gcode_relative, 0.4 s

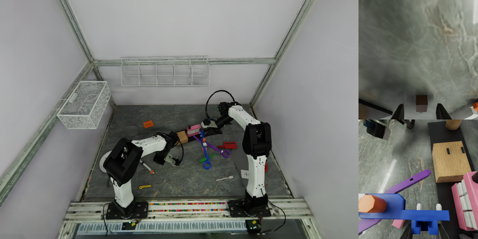R 391 -120 121, -19 69 -69, 97 26 -1, 26. L 264 164 27, 10 23 -97, -94 34 -1, 36. Camera -114 58 871, 64 -2 -77, -2 -100 1

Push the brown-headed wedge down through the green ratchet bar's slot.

T1 G91 G1 X0.0 Y0.0 Z0.0 A0.0 B0.0 C0.0 S14.1
T2 G91 G1 X0.4 Y0.0 Z-0.7 A0.2 B0.1 C0.0 S37.1
